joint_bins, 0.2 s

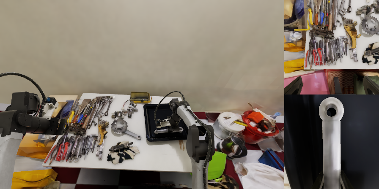R joints 6 132 111 -70 -8 -89, 435 -230 40, -5 13 -99, 100 9 -4, 24. L joints 12 76 98 -85 6 12, 271 341 312, 47 0 -88, -1 -100 0, 93. Camera -42 -30 858, 70 -1 -71, 2 -100 4

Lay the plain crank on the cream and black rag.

137 123 144 108 128 133 0 128 128 128 128 128 128 255
